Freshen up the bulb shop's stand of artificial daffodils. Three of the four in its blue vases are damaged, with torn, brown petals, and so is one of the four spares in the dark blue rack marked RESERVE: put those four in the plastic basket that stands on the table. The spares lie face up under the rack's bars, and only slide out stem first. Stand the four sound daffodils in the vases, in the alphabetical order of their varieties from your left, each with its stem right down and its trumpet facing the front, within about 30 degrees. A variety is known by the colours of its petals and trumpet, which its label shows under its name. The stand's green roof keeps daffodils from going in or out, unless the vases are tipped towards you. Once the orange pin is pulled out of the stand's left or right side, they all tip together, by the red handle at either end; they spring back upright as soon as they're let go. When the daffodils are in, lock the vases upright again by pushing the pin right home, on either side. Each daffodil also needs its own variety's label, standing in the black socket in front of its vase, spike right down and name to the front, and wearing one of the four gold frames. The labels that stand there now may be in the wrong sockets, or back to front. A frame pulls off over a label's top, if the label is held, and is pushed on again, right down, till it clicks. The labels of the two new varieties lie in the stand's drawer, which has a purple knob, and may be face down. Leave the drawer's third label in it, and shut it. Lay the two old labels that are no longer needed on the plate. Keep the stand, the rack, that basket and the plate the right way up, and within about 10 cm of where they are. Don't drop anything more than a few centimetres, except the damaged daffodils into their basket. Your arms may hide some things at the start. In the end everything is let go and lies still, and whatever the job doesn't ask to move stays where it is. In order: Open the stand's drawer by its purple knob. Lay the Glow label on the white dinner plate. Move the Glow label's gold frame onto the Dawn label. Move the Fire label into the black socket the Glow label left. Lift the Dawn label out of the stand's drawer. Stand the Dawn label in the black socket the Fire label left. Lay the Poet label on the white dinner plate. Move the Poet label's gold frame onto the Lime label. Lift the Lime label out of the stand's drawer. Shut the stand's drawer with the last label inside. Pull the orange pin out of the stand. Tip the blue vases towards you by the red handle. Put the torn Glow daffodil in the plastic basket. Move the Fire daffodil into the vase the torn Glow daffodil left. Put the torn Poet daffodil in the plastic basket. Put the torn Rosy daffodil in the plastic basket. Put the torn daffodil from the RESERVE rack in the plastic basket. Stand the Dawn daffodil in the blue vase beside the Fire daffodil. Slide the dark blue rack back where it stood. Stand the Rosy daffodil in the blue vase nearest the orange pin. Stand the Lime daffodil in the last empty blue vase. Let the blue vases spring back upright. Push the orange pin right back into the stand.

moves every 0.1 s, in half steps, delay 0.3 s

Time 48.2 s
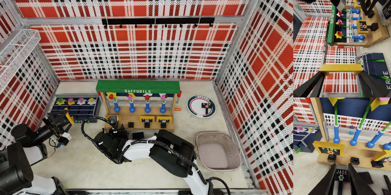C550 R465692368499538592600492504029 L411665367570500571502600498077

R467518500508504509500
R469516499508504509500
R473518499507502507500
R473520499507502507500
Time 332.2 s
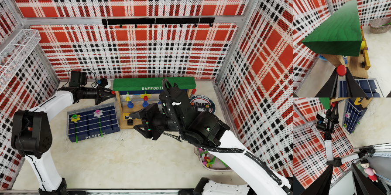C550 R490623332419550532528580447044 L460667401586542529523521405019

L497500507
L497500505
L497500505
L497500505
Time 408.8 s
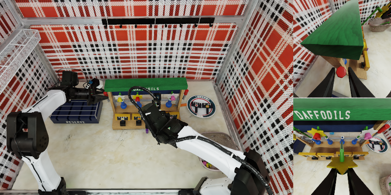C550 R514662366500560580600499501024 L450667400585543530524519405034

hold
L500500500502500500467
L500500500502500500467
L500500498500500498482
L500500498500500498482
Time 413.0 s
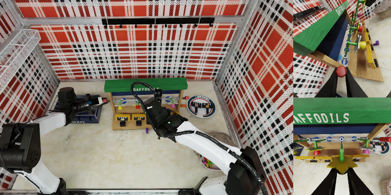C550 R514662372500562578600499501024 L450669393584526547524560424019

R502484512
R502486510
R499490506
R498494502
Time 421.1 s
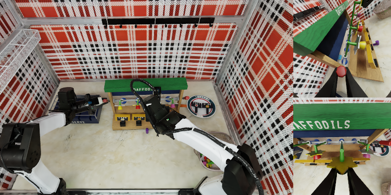C550 R514661374501561579600499500024 L450669393584526547524560424019

R494508511
R493506509
R495504507
R497504507
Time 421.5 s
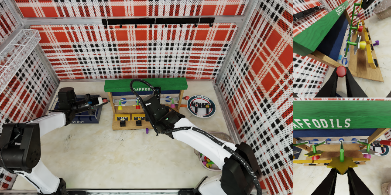C550 R514662375501562579600498500024 L450669393584526547524560424019

R497504507
R497504507
R497502505
hold
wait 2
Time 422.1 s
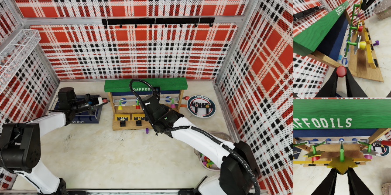C550 R513663376502562578600498499024 L450669393584526547524560424019

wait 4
R500506502
R501510504500498502490
R501514506
R502518510503498504490
R502524512
R502524512
R500524512
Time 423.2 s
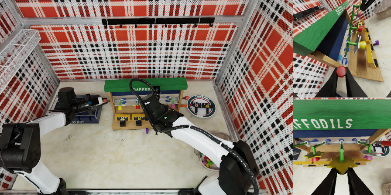C550 R514663376502562578600499499024 L450669393584526547524560424019

R500524512
R500524514
R500524514
R500524514
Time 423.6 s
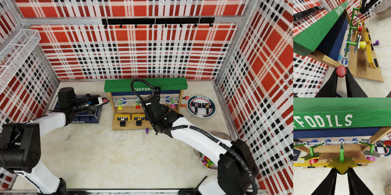C550 R514665378501561579600500499024 L450669393584526547524560424019

R500524512
R500524512
R500524512
R502524512
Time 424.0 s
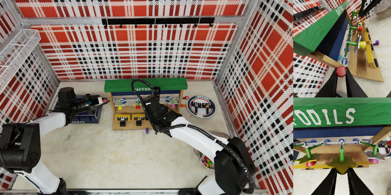C550 R514668380501562579600500499024 L450669393584526547524560424019

R500526512
R502526512
R502526514
R502520510
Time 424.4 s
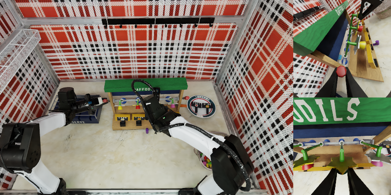C550 R514670382501561579600500499024 L450669393584526547524560424019

R501516506
R500512502
R502512500
R502512500
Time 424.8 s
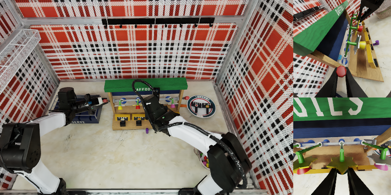C550 R513672383501561579600500499024 L450669393584526547524560424019

R502512500
R502508500
R500506498
R500504498
R500504498
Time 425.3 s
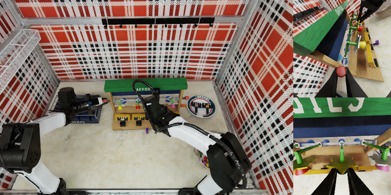C550 R514673383501561579600500499024 L450669393584526547524560424019

hold
R500504498
hold
hold
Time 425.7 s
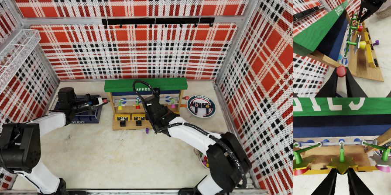C550 R514673383501561579600500500024 L450669393584526547524560424019

R500502498500498500517
R500502498500498500517
R500500498500498500515
R498496500
R498494500
R498494500
R497494480
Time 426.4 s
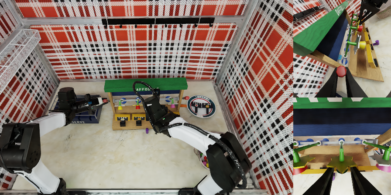C550 R514674383500561579600499500039 L450669393584526547524560424019

R495492458
R524498437499506508500
R548500425498514514500
R596506443497528529500
R624512466495536539500
R637522492492546550500
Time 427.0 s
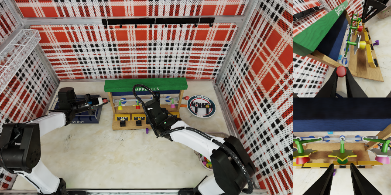C550 R516674376498561579600502501039 L450669393584526547524560424019

R625526505492546560500
R593528518494544570500
R574528530499544575500
R554524541505544578500
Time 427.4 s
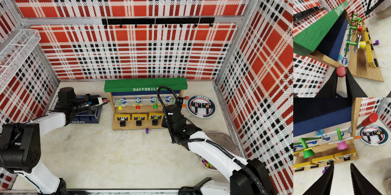C550 R540677373505563577595521476039 L450669393584526547524560424019

R543526551508544580500
R535530559510544581500
R531528564514546583500
R522526569522544581500
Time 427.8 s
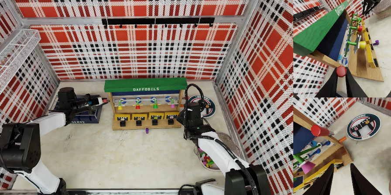C550 R554682378504565576573550453039 L450669393584526547524560424019

R517524572528544580500
R495524576538540579500
R478520581550538577500
R474502561544526555500
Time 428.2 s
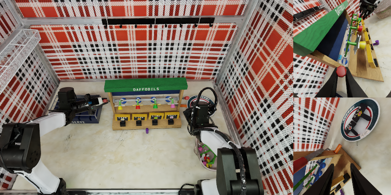C550 R561690387499562579536573442039 L450669393584526547524560424019

R481476542534516535500
R489450530528508520500
R494458521520506511500
R494474511511504506500
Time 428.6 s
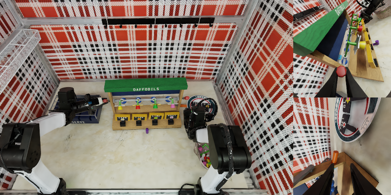C550 R559698394497551586504586449039 L450669393584526547524560424019

R493482507507502503500
R495490505
R499494504
R501494504
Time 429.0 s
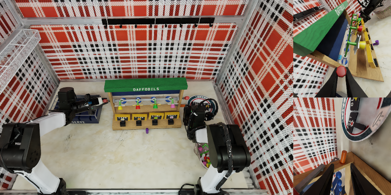C550 R559694396497544590500590456039 L450669393585526547524560424019

R500494502
R500496502
R498496502
R498496502
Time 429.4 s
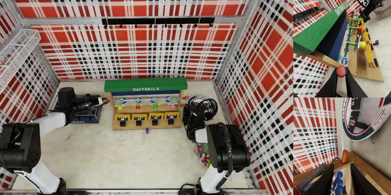C550 R558693396497544590499590456039 L450669393585526547524560424019

hold
hold
hold
hold
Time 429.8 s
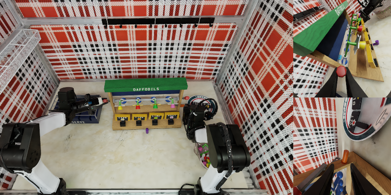C550 R558693397497543590499590457039 L450669393585526547523560424019

R500514510
R501526518
R501528518
R499538518
R499534518
R499526518
R501522518
